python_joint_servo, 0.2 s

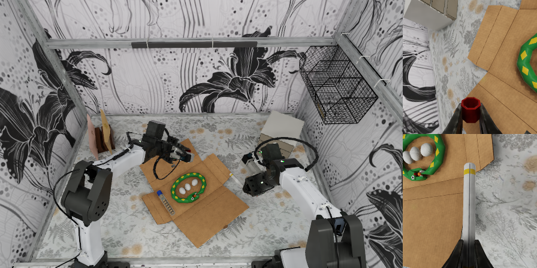R joints 6 80 55 -52 -23 -15, 261 -212 108, 16 41 -90, 44 -84 -31, 13. L joints -22 113 80 -12 35 88, 432 23 122, 31 -73 -61, -68 28 -68, 20. Camera -117 -38 910, 63 0 -78, -1 -100 0
right.servo_j([0.110, 1.397, 0.960, -0.914, -0.404, -0.264])
right.gripper.move(0.013)
left.servo_j([-0.392, 1.979, 1.389, -0.209, 0.614, 1.528])
left.gripper.move(0.020)

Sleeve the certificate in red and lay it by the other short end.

right.servo_j([0.202, 1.460, 1.066, -0.792, -0.522, -0.280])
right.gripper.move(0.000)
left.servo_j([-0.461, 1.953, 1.253, 0.166, 0.620, 1.602])
left.gripper.move(0.000)
